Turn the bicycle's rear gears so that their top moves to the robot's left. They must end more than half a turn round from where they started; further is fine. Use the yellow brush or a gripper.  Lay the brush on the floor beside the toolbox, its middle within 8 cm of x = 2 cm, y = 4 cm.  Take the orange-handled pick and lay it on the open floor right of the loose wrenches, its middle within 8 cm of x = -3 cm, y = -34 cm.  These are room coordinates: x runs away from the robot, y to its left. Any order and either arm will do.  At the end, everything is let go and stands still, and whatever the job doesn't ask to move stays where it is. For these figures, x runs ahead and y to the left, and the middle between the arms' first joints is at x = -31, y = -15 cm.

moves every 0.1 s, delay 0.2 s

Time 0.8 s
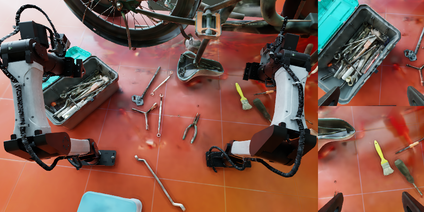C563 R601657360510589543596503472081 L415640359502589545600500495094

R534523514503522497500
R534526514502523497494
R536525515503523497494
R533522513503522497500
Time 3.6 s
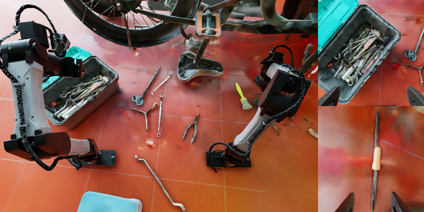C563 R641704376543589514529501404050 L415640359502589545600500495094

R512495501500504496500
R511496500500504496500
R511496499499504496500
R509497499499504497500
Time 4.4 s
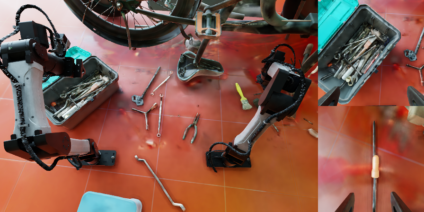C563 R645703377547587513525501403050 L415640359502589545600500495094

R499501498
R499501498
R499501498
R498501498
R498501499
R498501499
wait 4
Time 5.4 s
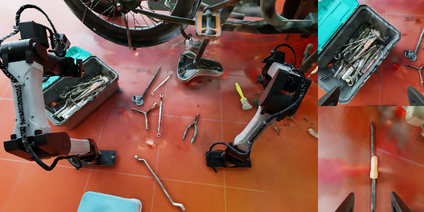C563 R645703376547587512525500403050 L415640359502589545600500495094

hold
R505508501501500500489
R510517501501500500489
R513522501500500500491
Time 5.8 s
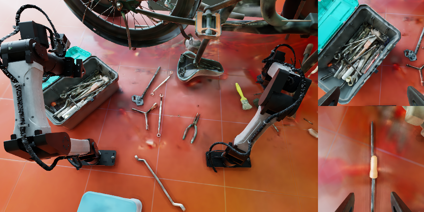C563 R645703376547588512525500403045 L415640359502589545600500495094

R515522503
R513519506503498499500
R512515508504498499500
R510513509504498499500
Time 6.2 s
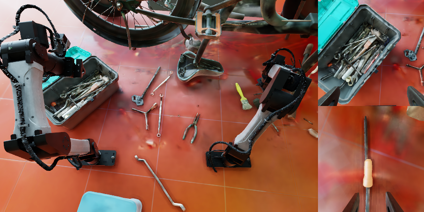C563 R649711374546589508523497403036 L415640359502589545600500495094

R508514508504498499500
R505509508504498499500
R504505508504498499500
R502502507504498500500
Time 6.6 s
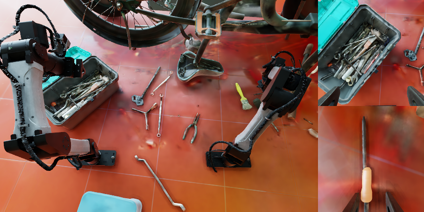C563 R651714375547588508523497403036 L415640359502589545600500495094

R502502506503498500500
R501502505503498500500
R501502505503498500500
R501502504503499500464
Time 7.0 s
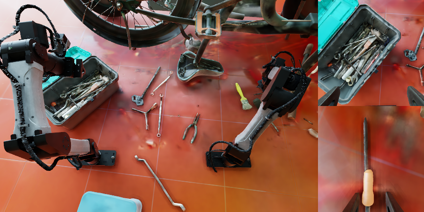C563 R652714376547588509524498403036 L415640359502589545600500495094

R500503502502499500464
R499503500501499501486
R498503498500500501487
R498503497499500501487
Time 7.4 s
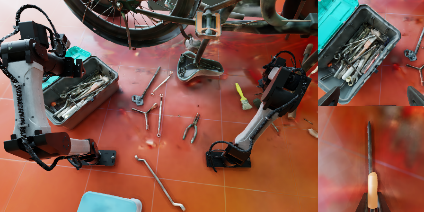C563 R652714377547587513525501403013 L415640359502589545600500495094

R498503497499500501487
R495494496
R492485495
R480479491
R471474489
R469471488
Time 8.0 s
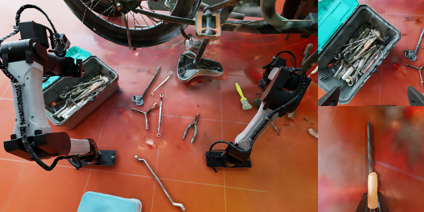C563 R652714377547587513525501403013 L415640359502589545600500495094

R471470493
R477472494502502498490
R482474493502503498490
R485475493502503498490
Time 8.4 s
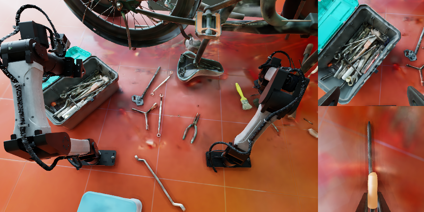C563 R643712375544589512527499404013 L415640359502589545600500495094

R489475495502503497490
R490475495502503497490
R491475496502503496490
R491475496501503496490
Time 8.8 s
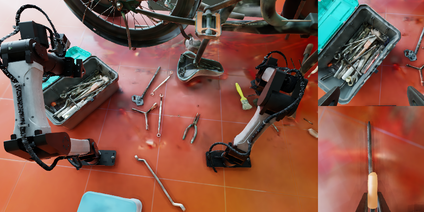C563 R639711374544589512527500404013 L415640359502589545600500495094

R491475495501503496490
R494476495501503496490
R498477495501503496490
R500477496501503496490
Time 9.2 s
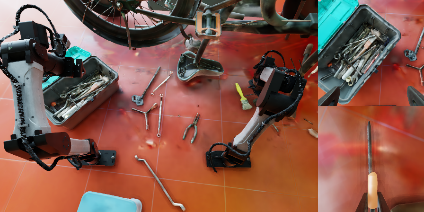C563 R636710373543589513527500404013 L415640359502589545600500495094

R501478496501503495490
R501478496502503495490
R501477497502503495490
R501480498502503496490
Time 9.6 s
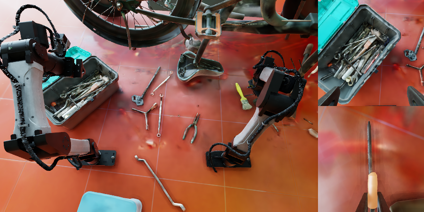C563 R635709373544589512526500404013 L415640359502589545600500495094

R501488499501502497490
R501496499
hold
R501499502
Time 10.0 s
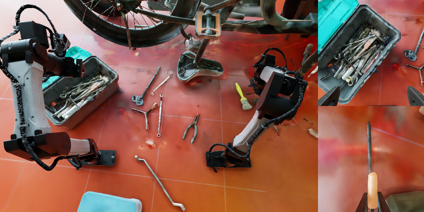C563 R635705372547587512524500403013 L415640359502589545600500495094

R500499502
R500499502
R500499502
R500499502
R500499502
R500499502
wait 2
R487499499500496501490
R474499496500492501490
R461499491500489501490
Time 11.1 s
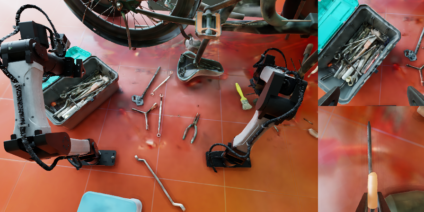C563 R635704372547587512524500403013 L415640359502589545600500495094

R455501487499487501490
R456503488500487501490
R471504493500490501490
R471504494500490500490
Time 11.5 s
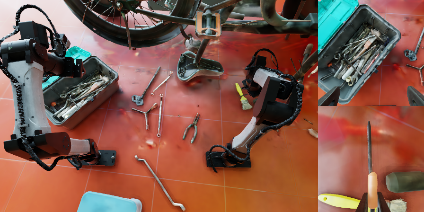C563 R621703369545588517536500407013 L415640359502589545600500495094

R467504494501489500490
R459504491501487501490
R468503494501490500490
R470502495502491500490
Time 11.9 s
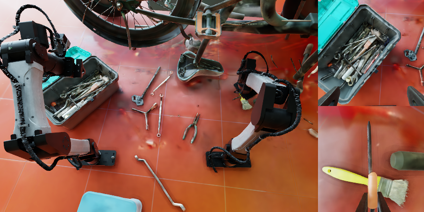C563 R610703367543588521547499412013 L415640359502589545600500495094

R468504493501490500490
R462505489500489500490
R470503493501492500490
R472503491501493500490
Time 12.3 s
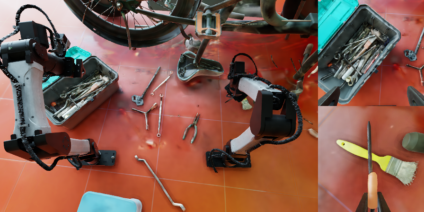C563 R598702366539588528558500419013 L415640359502589545600500495094

R470505487499493500490
R464506484499491500490
R471506487498493500490
R474506485498493499490
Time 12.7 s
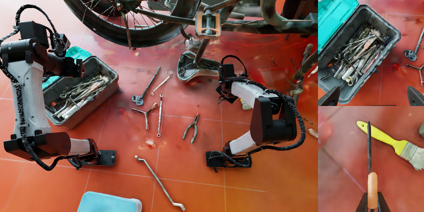C563 R586701365535587535568502426013 L415640359502589545600500495094

R472506484497493499490
R466506481497491498490
R474507484497493499490
R476507484497494498490
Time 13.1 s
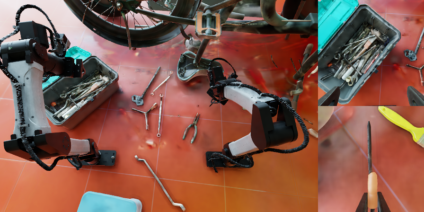C563 R573700364530587539576503435013 L415640359502589545600500495094

R475507483497494498490
R467506482497491498490
R475506485498493498490
R477507487498494498490
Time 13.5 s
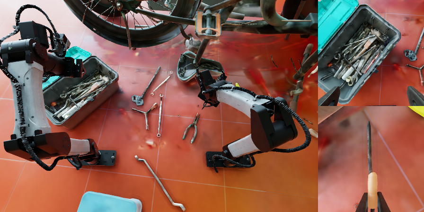C563 R561700360525587542583503444013 L415640359502589545600500495094

R474508488498493497490
R468509488498491497490
R469517489498492497490
R477523493498497497490
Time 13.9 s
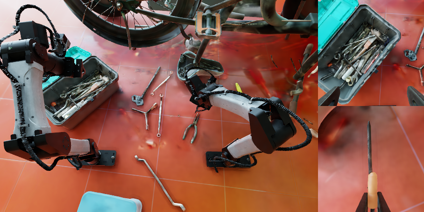C563 R550700357520587545589504454013 L415640359502589545600500495094

R484525496498500497490
R490520500
R492518504
R493517505
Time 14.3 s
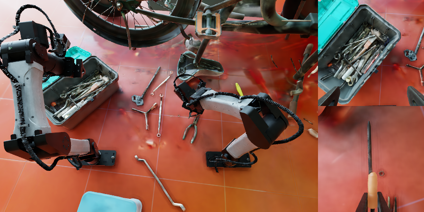C563 R544706353520588543591499458014 L415640359502589545600500495094

R494518505
R495518503
R498516503
R500517502
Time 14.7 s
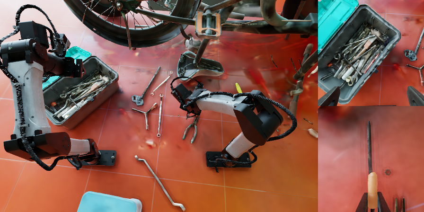C563 R542708354520588544591501458014 L415640359502589545600500495094

R502518501
R503521500
R504521499
R505520497
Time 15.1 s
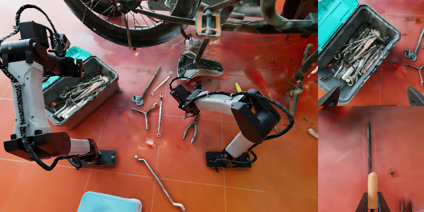C563 R540709355519587545590502457014 L415640359502589545600500495094

R505517497
R506515497
R506515497498500497490
R506515497498500497518
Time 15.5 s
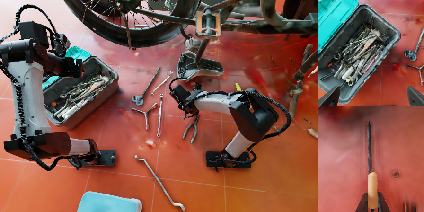C563 R540710355519587545590503457014 L415640359502589545600500495094

R506513497498500497518
R503507499499500499515
R502503500
hold
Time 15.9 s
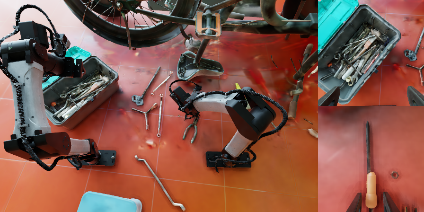C563 R541714354521588544590500457030 L415640359502589545600500495094

hold
hold
hold
hold
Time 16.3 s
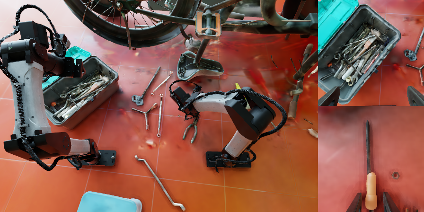C563 R541714354520587544590500457030 L415640359502589545600500495094

hold
R500489499
R499478498
R501465497
R502452496500498500500
R515457502499495501500
R530470505497492501500
R542484506494489500500
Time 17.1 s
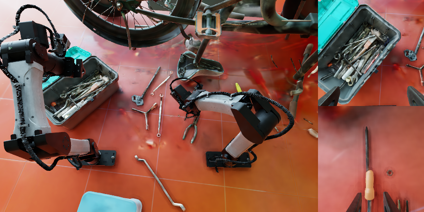C563 R542706354519587545591502458030 L415640359502589545600500495094

R544494504492486499506
R538496504492483501506
R533495507493481503500
R518493507496484504500
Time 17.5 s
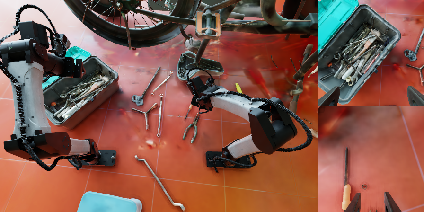C563 R559703356520589540592496462035 L415640359502589545600500495094

R516492510498483505500
R518492513498482505500
R528491515499482506500
R518490514501485505500
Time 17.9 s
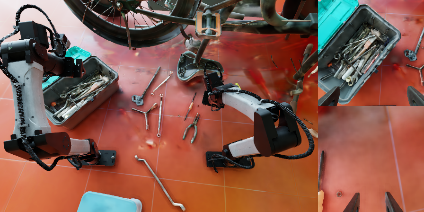C563 R570704358516593534596494472035 L415640359502589545600500495094

R515489516501483506505
R517488519501482506505
R528487523501483506500
R519487521502485505500
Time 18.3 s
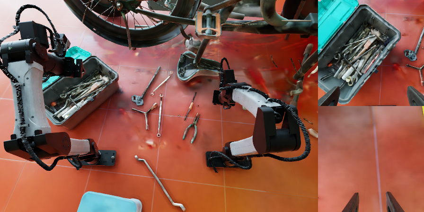C563 R581704358511594531598495482039 L415640359502589545600500495094

R517489519500483505500
R520490518499483505500
R528491520498483506500
R521491514499486505500
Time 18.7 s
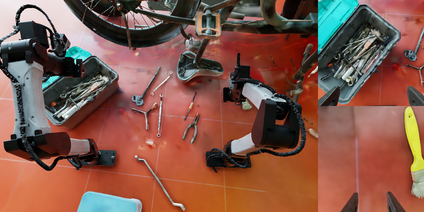C563 R592703363507595530600495492039 L415640359502589545600500495094

R516492512498485506505
R514492510498485506505
R515493512498486506500
R516492510499488506500
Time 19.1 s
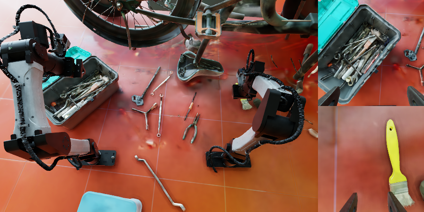C563 R603703366504596527600495501044 L415640359502589545600500495094

R508492508499489506500
R504492507500491506500
R502493506500492506500
R502493506500493506500
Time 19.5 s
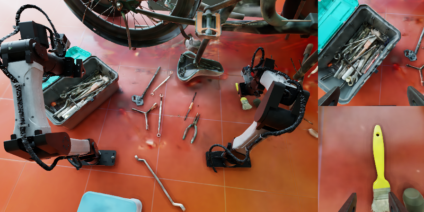C563 R610703368502597525600495509044 L415640359502589545600500495094

R502493507500494506500
R501492507501495506500
R500492506501495506500
R500493506501496506500
